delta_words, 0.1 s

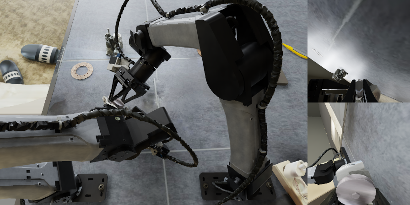R -100 464 278, -65 54 -54, 43 84 33, 55. L -48 488 220, -1 77 64, -64 49 -60, 13. Camera 554, 1 87 50, 100 -1 0

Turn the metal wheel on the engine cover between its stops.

R left 2 up 3 near 1 tipnear 4 cw 3 tipright 4 close 41 L close 13
